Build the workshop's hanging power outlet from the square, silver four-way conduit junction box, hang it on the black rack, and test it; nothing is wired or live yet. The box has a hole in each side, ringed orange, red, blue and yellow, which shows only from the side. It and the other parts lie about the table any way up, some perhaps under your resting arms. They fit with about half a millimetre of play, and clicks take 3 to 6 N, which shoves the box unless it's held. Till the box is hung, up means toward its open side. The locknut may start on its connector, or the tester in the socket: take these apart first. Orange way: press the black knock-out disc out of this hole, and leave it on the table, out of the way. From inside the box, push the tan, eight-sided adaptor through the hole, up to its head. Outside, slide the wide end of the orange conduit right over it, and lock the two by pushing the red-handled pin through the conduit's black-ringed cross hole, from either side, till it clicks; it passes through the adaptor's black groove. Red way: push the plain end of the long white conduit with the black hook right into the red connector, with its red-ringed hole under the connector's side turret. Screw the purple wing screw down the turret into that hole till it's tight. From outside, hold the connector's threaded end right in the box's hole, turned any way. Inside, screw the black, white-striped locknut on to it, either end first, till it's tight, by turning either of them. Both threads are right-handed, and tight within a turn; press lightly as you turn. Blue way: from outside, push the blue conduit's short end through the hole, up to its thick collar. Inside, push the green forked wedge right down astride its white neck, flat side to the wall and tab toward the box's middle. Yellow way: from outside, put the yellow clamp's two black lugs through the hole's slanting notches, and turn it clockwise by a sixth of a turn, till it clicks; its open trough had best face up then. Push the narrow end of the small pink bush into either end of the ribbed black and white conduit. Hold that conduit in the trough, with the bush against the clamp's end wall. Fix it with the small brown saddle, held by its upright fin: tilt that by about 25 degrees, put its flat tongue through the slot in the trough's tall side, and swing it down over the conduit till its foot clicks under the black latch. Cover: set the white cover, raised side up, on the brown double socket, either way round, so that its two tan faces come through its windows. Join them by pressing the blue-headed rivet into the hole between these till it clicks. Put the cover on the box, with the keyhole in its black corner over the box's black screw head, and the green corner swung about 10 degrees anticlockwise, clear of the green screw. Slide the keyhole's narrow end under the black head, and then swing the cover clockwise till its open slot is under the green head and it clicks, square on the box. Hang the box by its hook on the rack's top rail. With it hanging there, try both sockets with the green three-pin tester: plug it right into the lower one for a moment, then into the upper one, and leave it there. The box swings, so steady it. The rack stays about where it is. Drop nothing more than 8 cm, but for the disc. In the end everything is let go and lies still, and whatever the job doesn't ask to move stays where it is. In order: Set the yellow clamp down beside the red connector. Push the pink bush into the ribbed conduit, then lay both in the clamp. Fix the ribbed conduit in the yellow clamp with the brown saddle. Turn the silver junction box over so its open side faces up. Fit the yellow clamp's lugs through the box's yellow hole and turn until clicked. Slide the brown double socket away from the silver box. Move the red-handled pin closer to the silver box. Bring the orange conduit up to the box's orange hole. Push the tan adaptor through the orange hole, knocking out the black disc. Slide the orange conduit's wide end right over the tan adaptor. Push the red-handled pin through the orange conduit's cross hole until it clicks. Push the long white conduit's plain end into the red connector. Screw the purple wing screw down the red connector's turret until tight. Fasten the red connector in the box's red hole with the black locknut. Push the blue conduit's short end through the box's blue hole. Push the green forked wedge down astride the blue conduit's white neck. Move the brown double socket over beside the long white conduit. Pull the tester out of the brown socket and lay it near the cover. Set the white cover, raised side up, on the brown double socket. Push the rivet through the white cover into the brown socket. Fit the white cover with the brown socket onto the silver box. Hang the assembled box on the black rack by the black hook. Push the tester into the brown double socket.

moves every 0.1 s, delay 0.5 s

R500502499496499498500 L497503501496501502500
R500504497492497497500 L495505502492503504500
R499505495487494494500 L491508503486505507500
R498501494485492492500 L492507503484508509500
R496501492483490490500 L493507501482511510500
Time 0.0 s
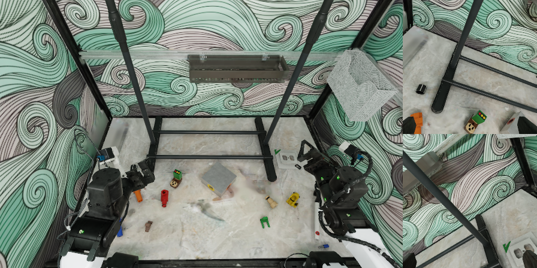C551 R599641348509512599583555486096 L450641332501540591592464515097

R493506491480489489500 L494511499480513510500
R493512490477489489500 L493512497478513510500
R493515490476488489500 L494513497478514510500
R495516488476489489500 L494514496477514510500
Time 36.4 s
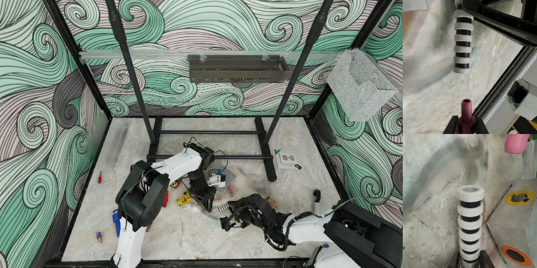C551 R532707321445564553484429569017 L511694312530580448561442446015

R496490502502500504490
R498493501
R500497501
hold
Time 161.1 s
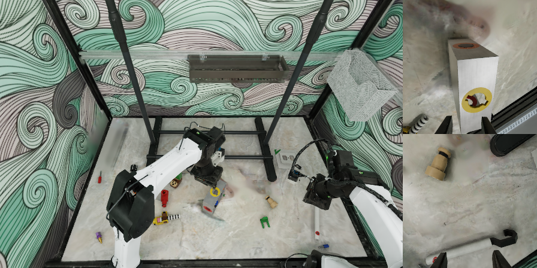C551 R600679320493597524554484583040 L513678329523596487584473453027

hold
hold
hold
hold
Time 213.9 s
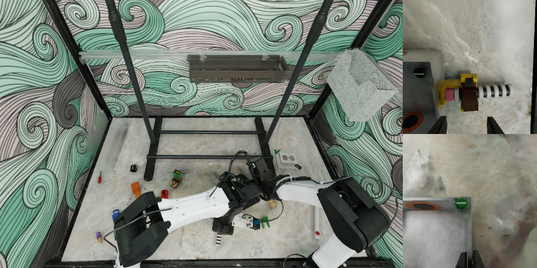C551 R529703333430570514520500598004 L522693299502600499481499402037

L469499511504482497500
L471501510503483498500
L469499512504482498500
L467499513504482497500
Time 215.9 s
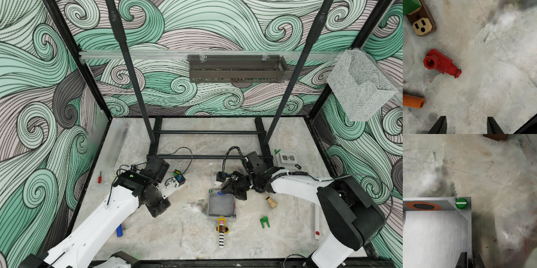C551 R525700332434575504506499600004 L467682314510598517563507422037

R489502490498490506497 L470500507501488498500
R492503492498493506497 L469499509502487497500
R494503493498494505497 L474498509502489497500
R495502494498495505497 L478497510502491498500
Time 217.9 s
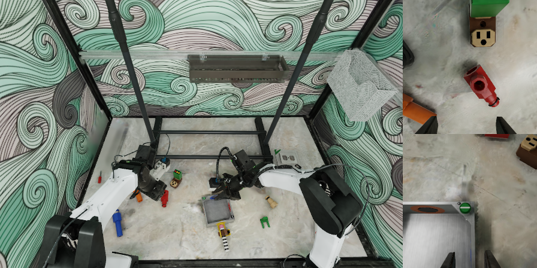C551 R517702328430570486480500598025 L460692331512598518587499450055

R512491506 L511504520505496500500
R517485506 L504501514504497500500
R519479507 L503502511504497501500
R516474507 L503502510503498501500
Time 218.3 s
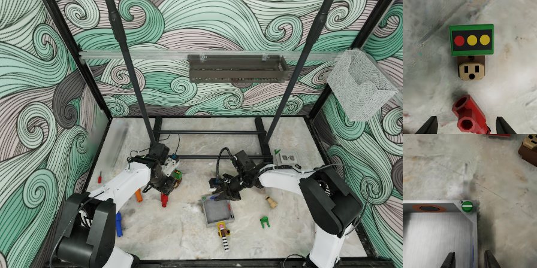C551 R517702328430570486480500598025 L469697338513597519587498451055

R510473505504500502500 L503502510503498501500
R506474505504499502500 L503502508
R505477505503499502500 L502502506
R505478506503499502500 L501501503
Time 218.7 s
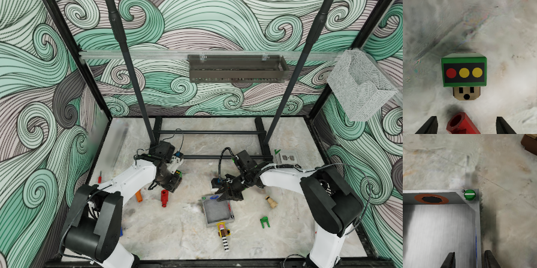C551 R521703328432572485481503598025 L472698341513597520588498452055

R506478506503500502500
R505477506503499503500
R504476506504499503500
R503477506504499503500
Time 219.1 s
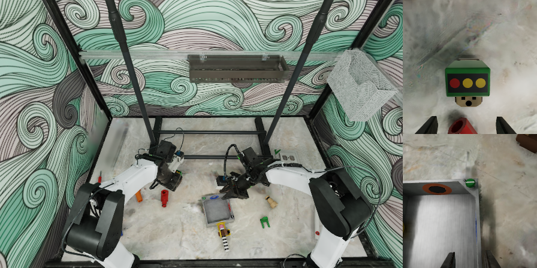C551 R524699328433573486482503598025 L472698343512597522588500453055

R501479505503499503500
R499481504503499503500
R498482505503500504500
R498483505503500504500
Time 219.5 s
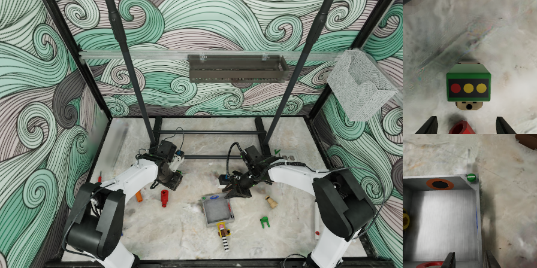C551 R527698329434573485482504598025 L473699344512596524589500454055

R498483505503500504500
R497483505503500504500
R497485504503500503500
R497489503503499503500
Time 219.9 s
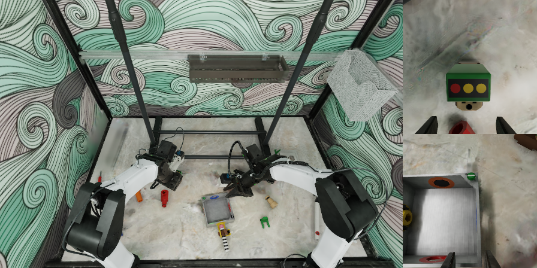C551 R528696329434573485481504598025 L473699344512596523589500454055

R499495501
hold
hold
hold
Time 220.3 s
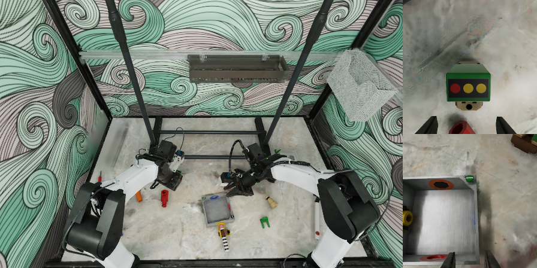C551 R528694330433573486482502598025 L473699344512596523589500454055

hold
hold
hold
L501508501
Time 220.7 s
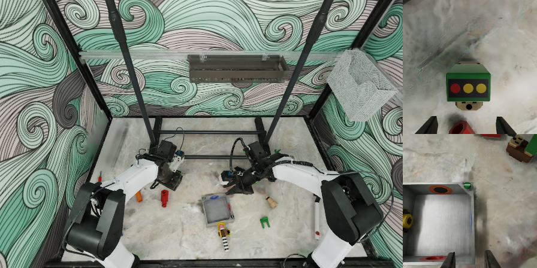C551 R528692330431571487481500598025 L473699344512596523589500454055

L502516502498501500500
L502516503
L502516503
L502512505
L503512505
L502513502
L502513500
L501513499
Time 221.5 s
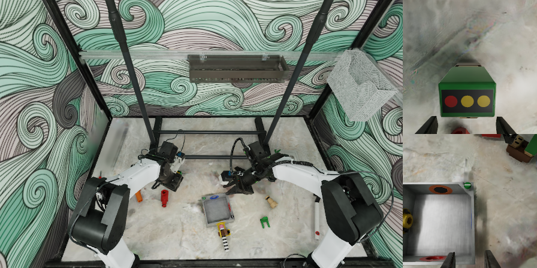C551 R528692330431571487481499598025 L473703344511597521589499453055

L501514498
L500515497
L500512496
L499509496
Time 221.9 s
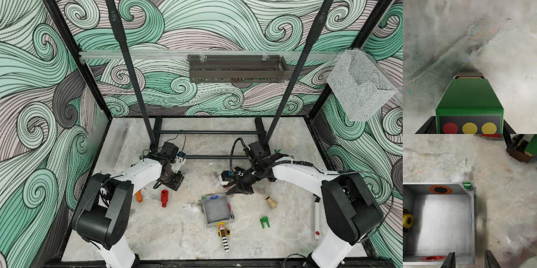C551 R528692330431571487481499598025 L474705346512597522588500453055

L499506496
L499506495
L499506495
L499506495
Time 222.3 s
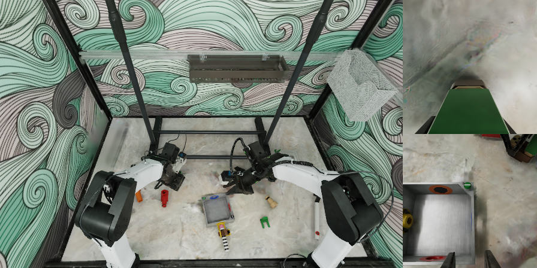C551 R528692330431571487481499598025 L474708347512597522588500453055

L499505495499500501460
L499503497499500500460
L499502499499500500465
L499501499500500500467
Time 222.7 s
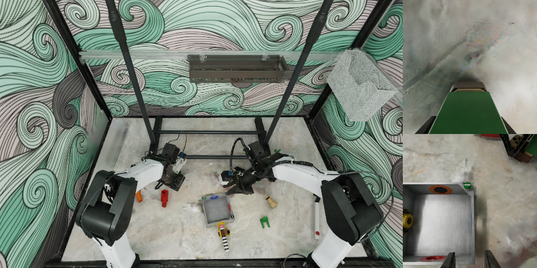C551 R528692330431571487481499598025 L474708347512597523588500453055

L499501499500500500467
L499501499500500500467
L499501499
L499501499
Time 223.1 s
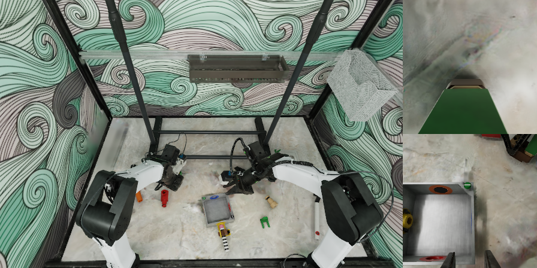C551 R528692330431571487481499598025 L474709346512597522588500453034

L499501499
L499501499
L499501499
L499501499
L499501499
L499501499
L499501499
L499501499
L499490498
L499479498
L492473503
L485467509502500499490
L475469521506501497490
L467473529509501495490
L471479527509503495490
L483491523508504495490
L494501521508505495490
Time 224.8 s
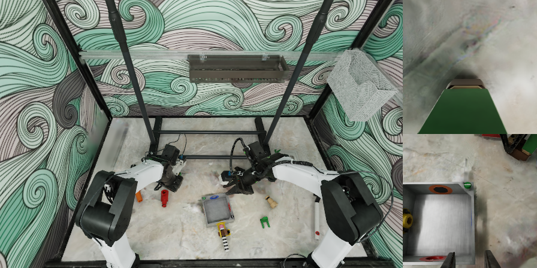C551 R528692330431571487481500598025 L473708345511598519588499453034

L501506518507504496490
L502511512505503497490
L501506508504502497490
L501499508504501497490
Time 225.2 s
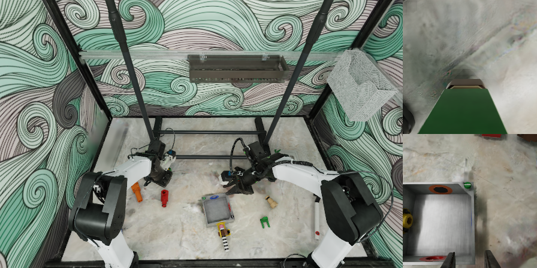C551 R528692330431571487481500598025 L463706348512597521589499455034

L500498507503500498490
L500498505
L499498505
L499498504
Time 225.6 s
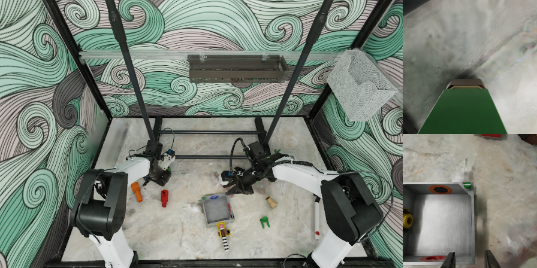C551 R528692330431571487481500598025 L462709352514596524587499451034

L499498504501500498523
L499498503501500499523
L500498502500500499520
hold
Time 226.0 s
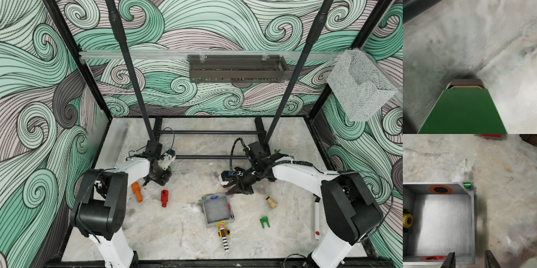C551 R528692330431571487481500598025 L462709353515595526587500451034

hold
hold
hold
hold
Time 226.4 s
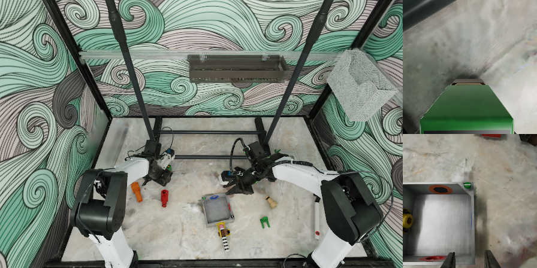C551 R528692330431571487481500598025 L462709354516595527587499451055

hold
hold
hold
L499494498
L498487496
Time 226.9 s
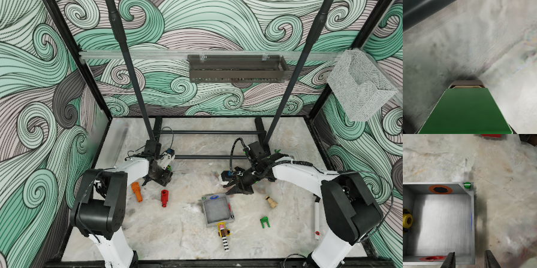C551 R528692330431571487481499598025 L462709354517595527587499451056

L496476493
L494465492
L485462493502498500478
L478466495501495500478
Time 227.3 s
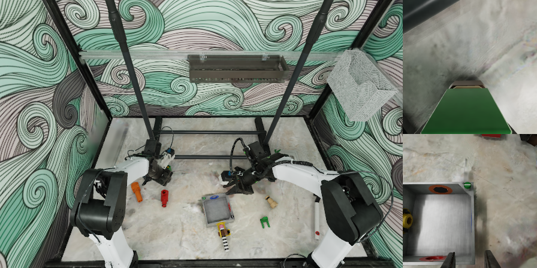C551 R528692330431571487481499598025 L462709354517595527587499451056

L467481494498491501489
L460491493495489501500
L466495493496490501500
L465495496496490501500
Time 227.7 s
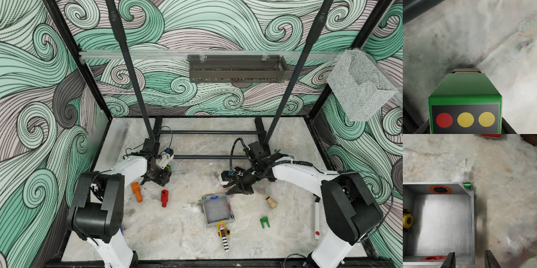C551 R528692330431571487481499598025 L460704352516596525587498451051

L464496497496490502500
L461497498495489502500
L457500497494488502500
L457503494493487502500
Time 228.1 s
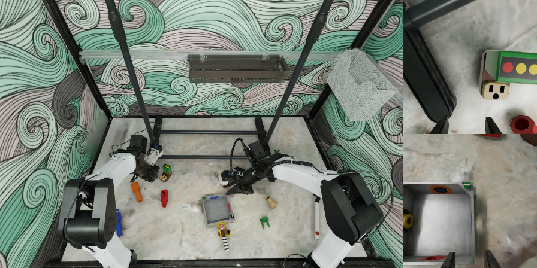C551 R528692330431571487481499598025 L450699351513596524592497461034

L459503494493488503500
L459502494493488503500
L458502494492488503500
L458502494492488503500
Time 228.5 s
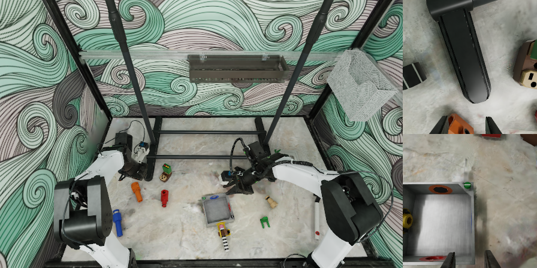C551 R528692330431571487481499598025 L437697351510597523596496473034

L457502493492487503500
L457502492492486503500
L459502491492486502500
L461502491492487502500
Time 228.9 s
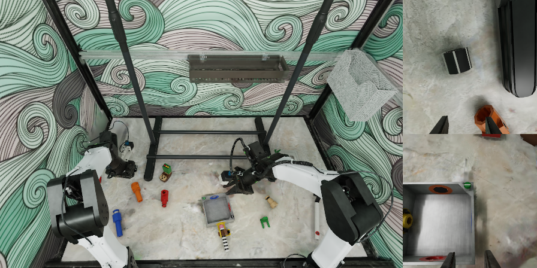C551 R528692330431571487481499598025 L424698351507598519599496487034

L466502491492488502500
L471502491492489502500
L477502491493490501500
L482502491493492501500
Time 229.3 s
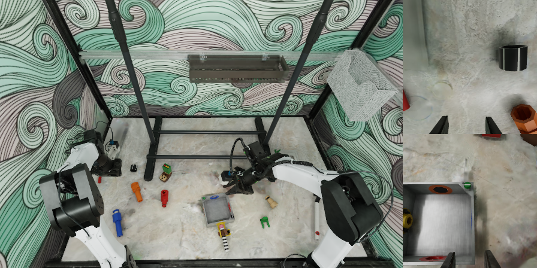C551 R528692330431571487481499598025 L409698351503599515600497500034

L485502491494493501500
L488502492494494501500
L489502493495494501500
L490502493495494501500
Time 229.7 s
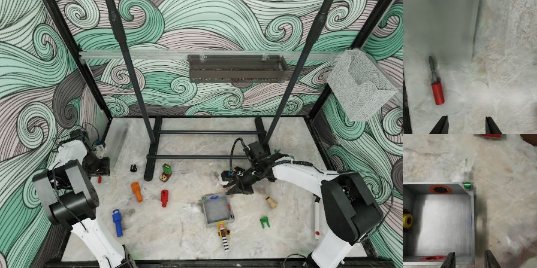C551 R528692330431571487481499598025 L398698351501599510599498511034

L490502493496494501500
L490502493496495501500
L491502493496495501500
L494502494496496501500
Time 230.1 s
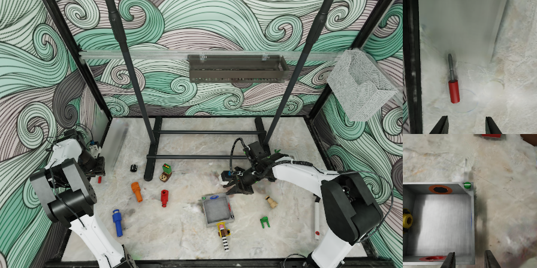C551 R528692330431571487481499598025 L393699350500600507599498517034

L497502494496497501500
L499501494496497501500
L499501495497497501500
L499502495497498501500
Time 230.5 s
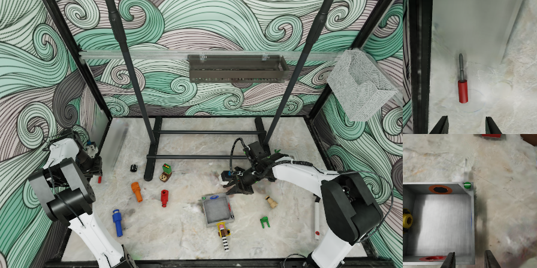C551 R528692330431571487481499598025 L390699350500600506598499520034

L499502496498498501500
L499502497
L500501498
L501501498
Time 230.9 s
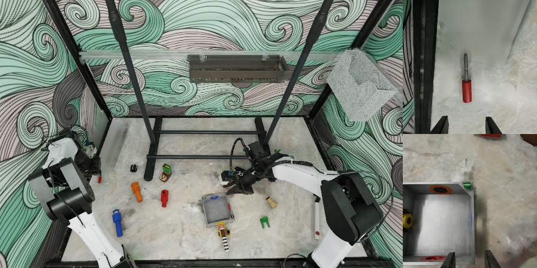C551 R528692330431571487481499598025 L389699350500600505598499521034

hold
hold
hold
hold
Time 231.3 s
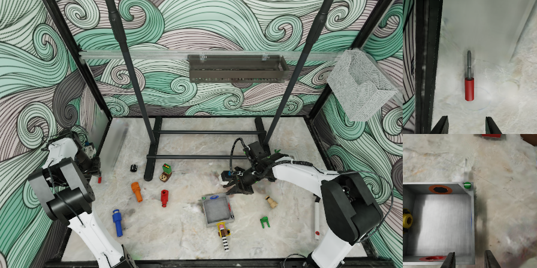C551 R528692330431571487481499598025 L389699349499600503597500523034

hold
hold
hold
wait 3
L500508501
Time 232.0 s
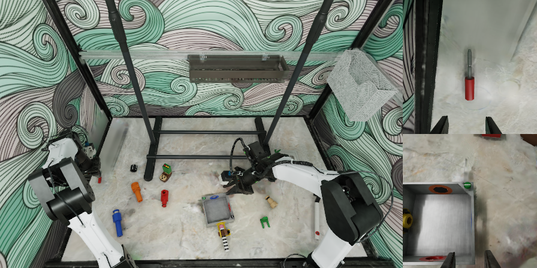C551 R528692330431571487481499598025 L389699349499600503597500524034

L500515501502501501500
L500515502
L499514504503501501500
L497511508504500502500
L497511508504500502500
L498511506503501501500
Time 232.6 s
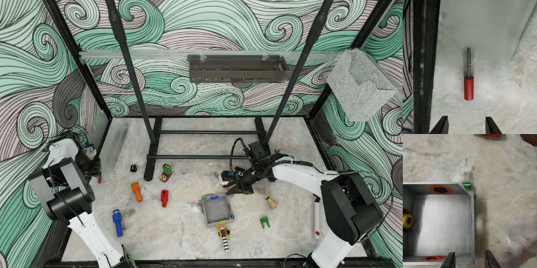C551 R528692330431571487481499598025 L389701348500600502597500524034

L498511506
L499511506
L500513505
L500514505
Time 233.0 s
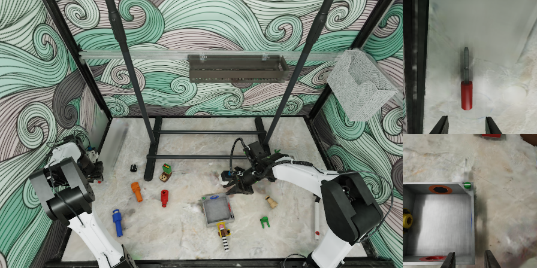C551 R528692330431571487481499598025 L390705347499600502597500524034

L500511504
L500508504
L500505503
L500505503
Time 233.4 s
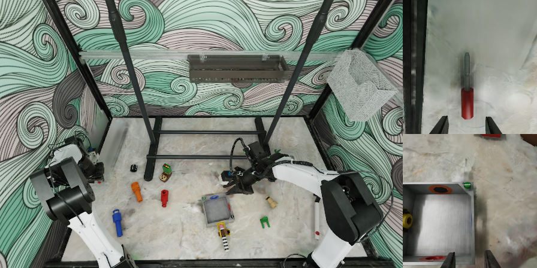C551 R528692330431571487481499598025 L390707348498600504597501524034

L500504503
L500504503
L500504502500500499466
L500503502501500500466
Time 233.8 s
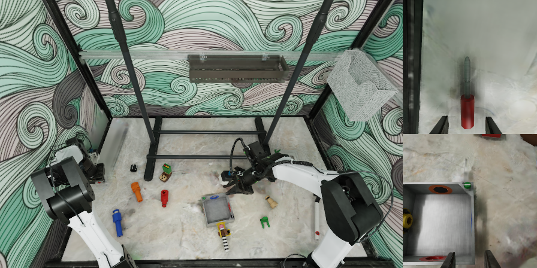C551 R528692330431571487481499598025 L389709348498600504597501524034

L500501502501500500487
L500500502501500500490
L501500500500500499490
L501500500500500499490
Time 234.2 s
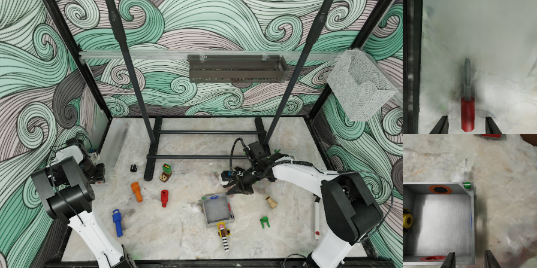C551 R528692330431571487481499598025 L389710348498600504597501524024

hold
hold
hold
hold
hold
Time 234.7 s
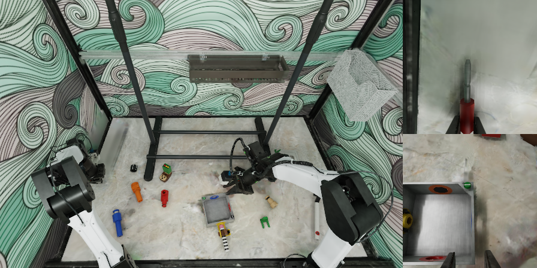C551 R528692330431571487481499598025 L389710348498600504597501524011

hold
L500488500
L501475500
L502471497500504500490
L502469495500508501490
L505475489500514502490
L507476488501519502490
L508479485502523503490
L510483482501526502490
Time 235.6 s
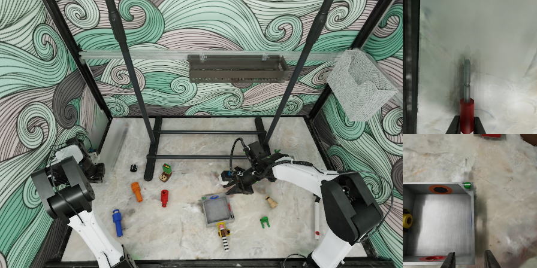C551 R528692330431571487481499598025 L390709348500600504597499523011

L510486482501527502490
L509487485502528503490
L509487487503528503490
L508486488503529503490
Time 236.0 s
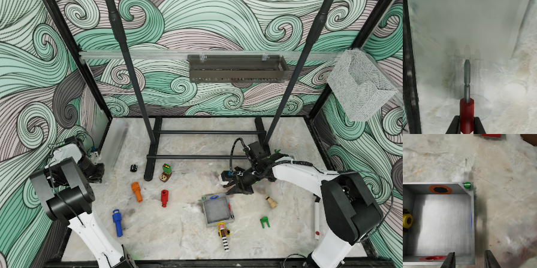C551 R528692330431571487481499598025 L391706347501600503599499514011

L507486488503529503490
L508487488503529503490
L508488487503529503490
L508488487503529504490
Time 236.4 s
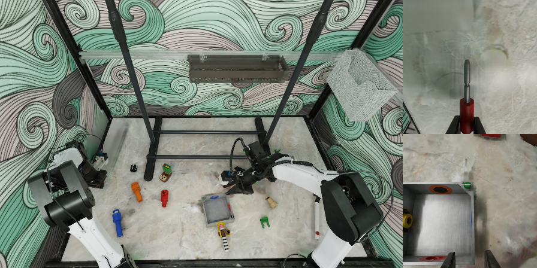C551 R528692330431571487481499598025 L395706340502600500599498486011

L506497490503525504490
L504506493503520504490
L501511498503513504490
L499512501503508504490
